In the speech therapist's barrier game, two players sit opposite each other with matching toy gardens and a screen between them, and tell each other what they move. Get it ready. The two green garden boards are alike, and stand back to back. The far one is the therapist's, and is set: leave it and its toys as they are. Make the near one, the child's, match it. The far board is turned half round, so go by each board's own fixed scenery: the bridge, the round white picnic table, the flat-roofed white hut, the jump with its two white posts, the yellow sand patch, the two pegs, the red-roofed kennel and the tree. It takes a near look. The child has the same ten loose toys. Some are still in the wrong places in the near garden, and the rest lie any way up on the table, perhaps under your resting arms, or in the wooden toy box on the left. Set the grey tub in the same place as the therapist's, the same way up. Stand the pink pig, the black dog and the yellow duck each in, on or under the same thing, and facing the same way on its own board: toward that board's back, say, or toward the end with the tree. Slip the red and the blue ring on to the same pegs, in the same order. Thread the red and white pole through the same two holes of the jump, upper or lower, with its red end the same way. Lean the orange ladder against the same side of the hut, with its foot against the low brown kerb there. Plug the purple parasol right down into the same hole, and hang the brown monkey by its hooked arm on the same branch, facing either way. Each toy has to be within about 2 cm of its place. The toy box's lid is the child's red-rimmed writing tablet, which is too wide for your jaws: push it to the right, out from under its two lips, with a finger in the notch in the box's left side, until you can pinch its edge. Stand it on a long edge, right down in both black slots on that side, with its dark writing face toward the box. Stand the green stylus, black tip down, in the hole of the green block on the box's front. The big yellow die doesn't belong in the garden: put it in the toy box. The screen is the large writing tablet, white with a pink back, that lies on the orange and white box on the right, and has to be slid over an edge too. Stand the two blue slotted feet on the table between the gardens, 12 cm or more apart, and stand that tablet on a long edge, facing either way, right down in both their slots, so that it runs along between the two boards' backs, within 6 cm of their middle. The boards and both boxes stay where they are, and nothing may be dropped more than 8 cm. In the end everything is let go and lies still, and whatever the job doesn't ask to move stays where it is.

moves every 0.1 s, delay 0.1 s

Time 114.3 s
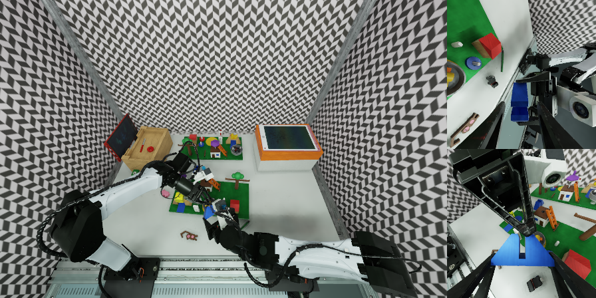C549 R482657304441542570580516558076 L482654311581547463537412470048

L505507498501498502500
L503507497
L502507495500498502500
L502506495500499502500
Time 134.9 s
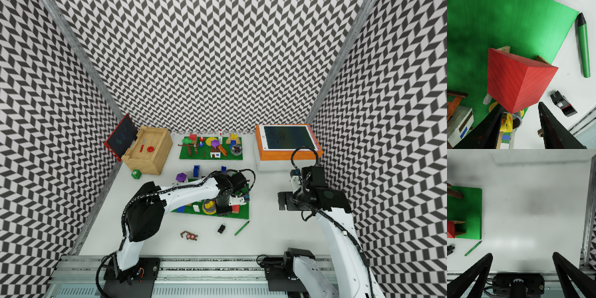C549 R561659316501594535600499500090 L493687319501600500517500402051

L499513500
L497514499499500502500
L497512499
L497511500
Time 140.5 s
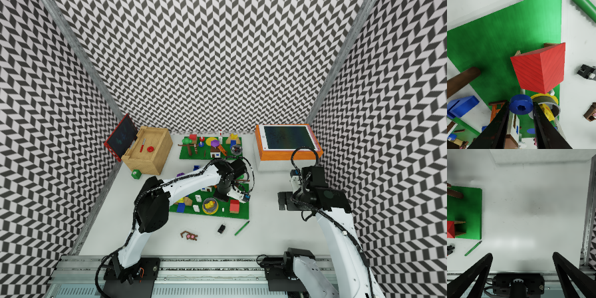C549 R561659316501594535600499500090 L495683331502600501464502407033

L496504500
L497504499
L497503498
L497504498
L497503498
L497503498
L497503498
L498503498
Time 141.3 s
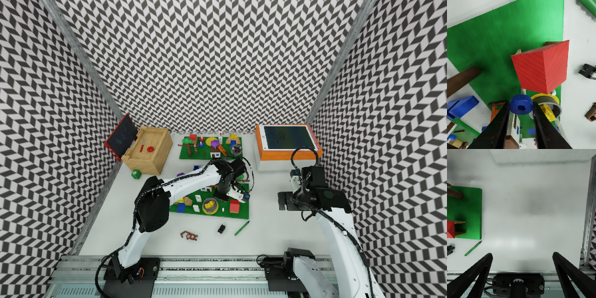C549 R561659316501594535600499500090 L495683331501600501464501407033

L498502499
hold
hold
hold
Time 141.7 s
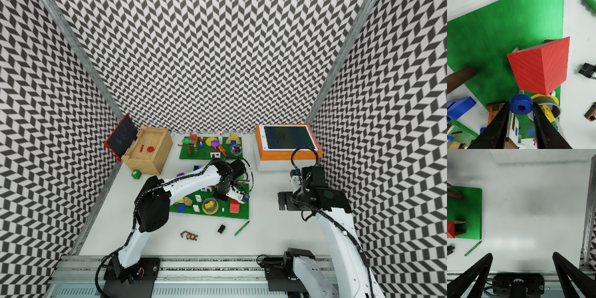C549 R561659316501594535600499500090 L494684331501600500464501407033

hold
L500502500499500501490
L500505499
L500504499
L500505500
L501506500499499501490
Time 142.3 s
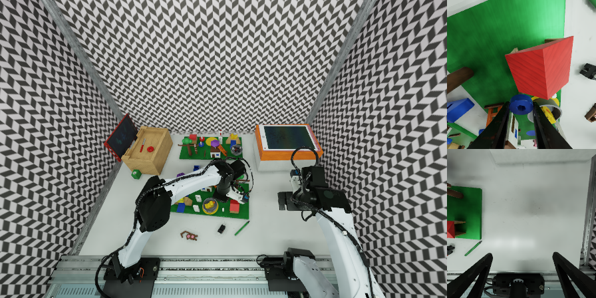C549 R561659316501594535600499500090 L494685331500600500464500407033

L501507500
L501509501
L503508502
L503506502501499499490
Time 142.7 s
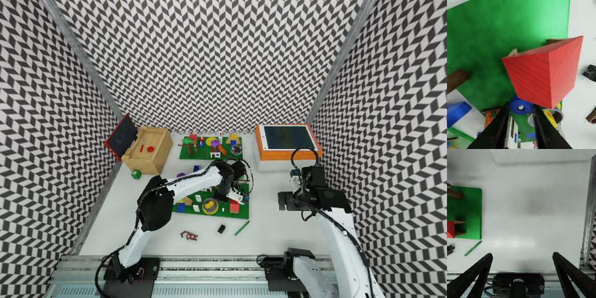C549 R561659316501594535600499500090 L494687330499600499464498407033

L503507502
L502508502
L503507502
L501507501
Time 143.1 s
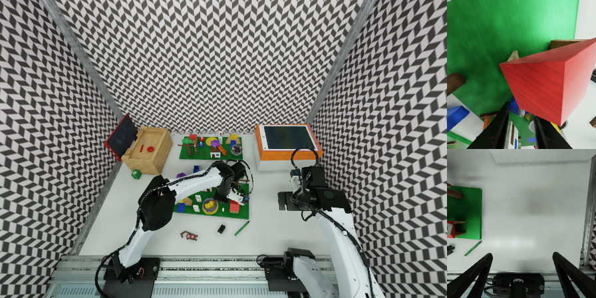C549 R561659316501594535600499500090 L494689331499600499464499407033

L500508500
L499507499
L500503500
hold
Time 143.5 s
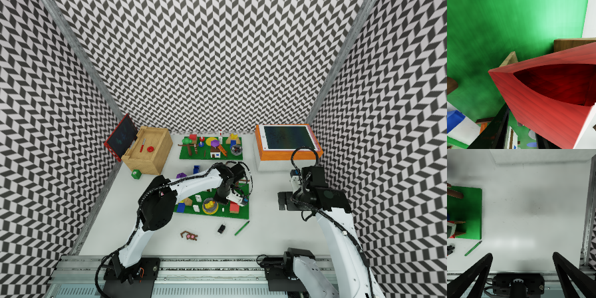C549 R561659316501594535600499500090 L494692330499600499464499407033

L500500500500500500490
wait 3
L500500500500500500515
L500500500500500500515
L500500500500500500512
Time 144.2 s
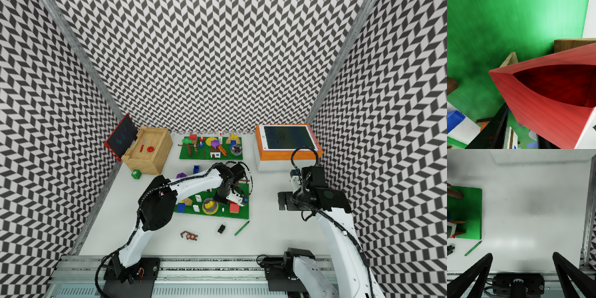C549 R561659316501594535600499500090 L494692330500600499464499407041

hold
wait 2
L501485500
L501471500
L501456501
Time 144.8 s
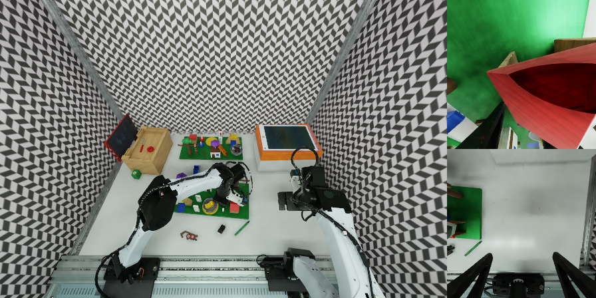C549 R561659316501594535600499500090 L494691330499600499464498407047

L501447501500500498500
L494438503498497492500
L488430505495495487500
L481423509494494480500
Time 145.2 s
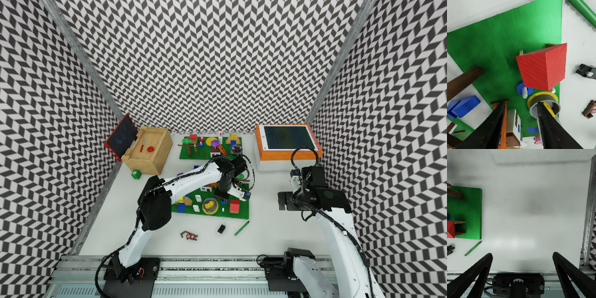C549 R561659316501594535600499500090 L496681332502600499465499406047

L482417511495494475500
L481423508495496472500
L483431506494497471500
L484443507494498471500
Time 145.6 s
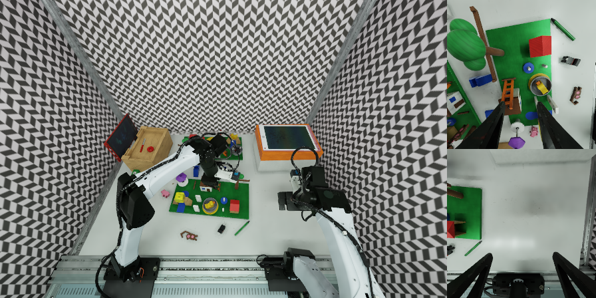C549 R561659316501594535600499500090 L487659339525597494476500403047

L482452508494498471500
L481465510495499471500
L483472513496499469500
L486486516499499469500
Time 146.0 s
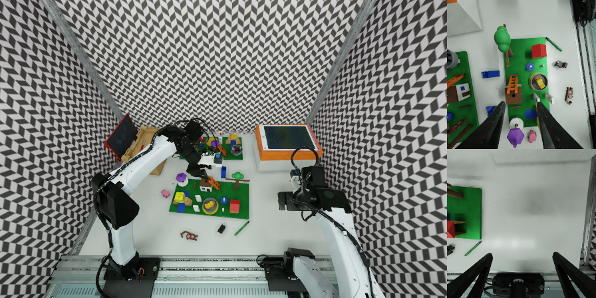C549 R561659316501594535600499500090 L477649344548587489483497401047

L488497519501499469500
L495499515503500474500
L499504513505501477500
L502508510506501479500
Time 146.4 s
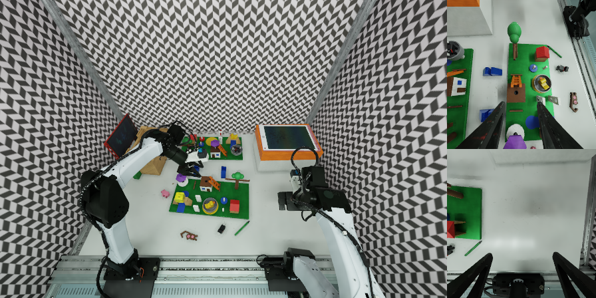C549 R561659316501594535600499500090 L469655349567573488489493401047

L500513507506500481500
L499508509507500484500
L504503508508500486500
L508499506508501488500
